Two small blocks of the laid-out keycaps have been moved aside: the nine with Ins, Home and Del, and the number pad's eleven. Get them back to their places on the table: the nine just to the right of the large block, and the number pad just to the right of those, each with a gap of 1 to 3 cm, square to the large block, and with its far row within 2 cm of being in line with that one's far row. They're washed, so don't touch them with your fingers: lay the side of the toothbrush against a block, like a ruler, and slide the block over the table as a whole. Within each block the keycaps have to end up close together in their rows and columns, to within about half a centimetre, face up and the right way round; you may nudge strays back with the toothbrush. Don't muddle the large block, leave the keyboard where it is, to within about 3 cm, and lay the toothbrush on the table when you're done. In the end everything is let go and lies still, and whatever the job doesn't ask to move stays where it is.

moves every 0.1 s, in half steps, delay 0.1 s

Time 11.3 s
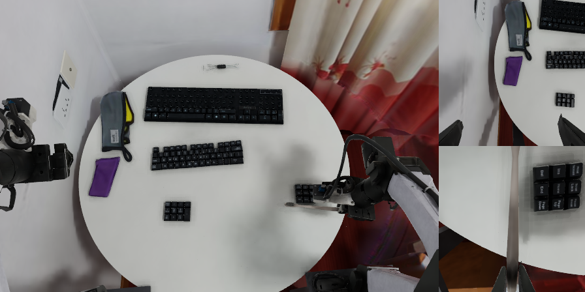C564 R576713307479598496509506599011 L412650319498588548600498506092

R495524514509488509490
R492532501503494508490
R492524499501496508490
R492518501503498508490
R493514505505498509490
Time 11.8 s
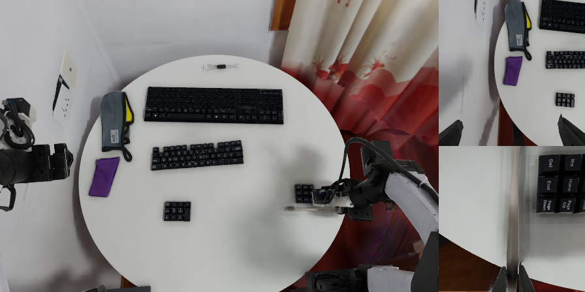C564 R577719308478598498504503600011 L412650319498588548600498506092

R492512503503498508490
R492510503503500508490
R492508503503500508490
R492506503503500508490
R494510503501500506490
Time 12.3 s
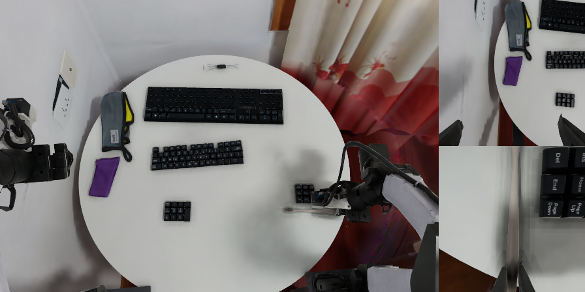C564 R576723308477597499504502600011 L412650319498588548600498506092

R498508502
hold
hold
hold
hold
hold
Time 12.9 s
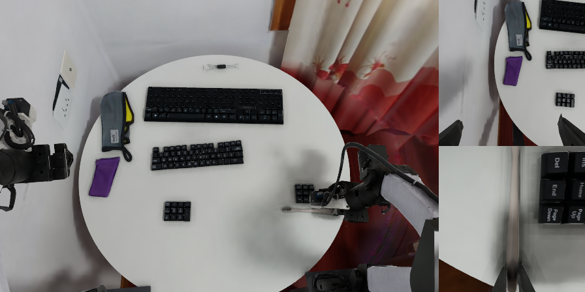C564 R575724308475597499504502600010 L412650319498588548600498506092

hold
hold
hold
hold
hold
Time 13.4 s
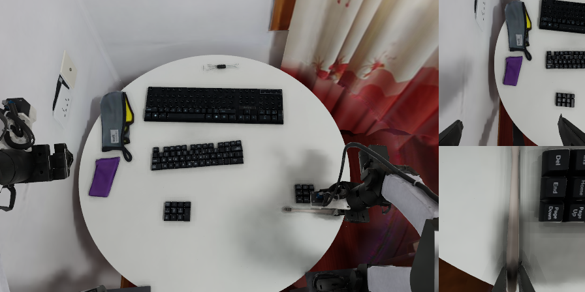C564 R576724308475597499504502600010 L412650319498588548600498506092

R500498504
R499498508
R500498520
R501498532502498502490
R502496546
R503496553
R503496555
R501496554
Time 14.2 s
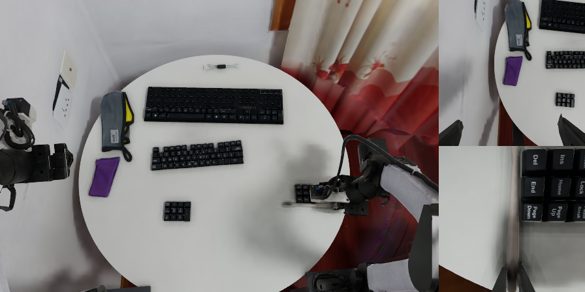C564 R576724314474597498503503600010 L412650319498588548600498506092

R501496556
R500496558
R500496558504498500490
R500496558
R500496558502496500490
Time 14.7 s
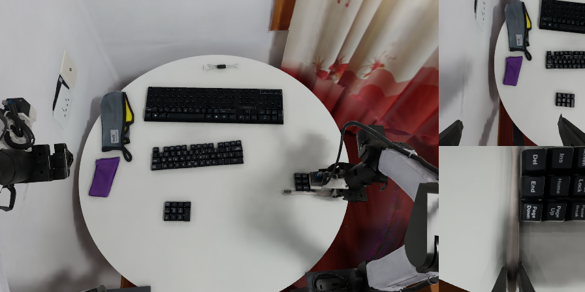C564 R577724323474597498503503600010 L412650319498588548600498506092

R500496560502494500490
R498496558502494500490
R499498556502492500490
R497498554502492500490
R495498556502492500490
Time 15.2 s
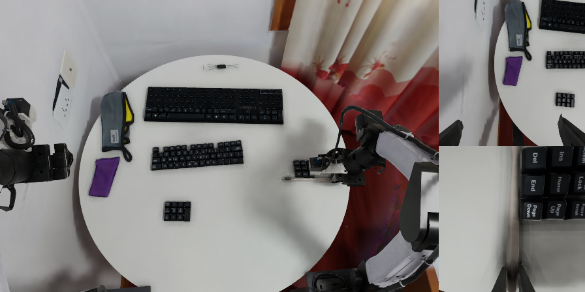C564 R578724334474597498500502600010 L412650319498588548600498506092

R493498554502492500490
R491498553502492500490
R489498553502490500490
R489498555502490500490
R489498551500492502490
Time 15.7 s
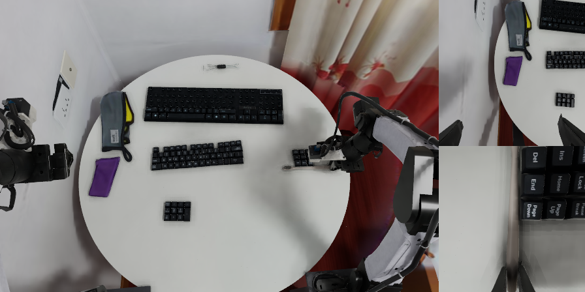C564 R579724343475597498496501600010 L412650319498588548600498506092

R490498545500492502490
R488498539502494502490
R487498529502494502490
R486498525
R486498525
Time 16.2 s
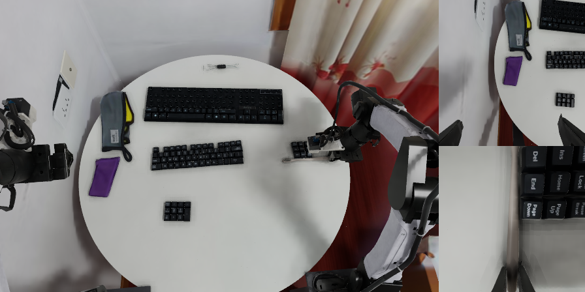C564 R579724349475597497494502600010 L412650319498588548600498506092

R485498527
R485498527
R484498525
R484498523
R484498519
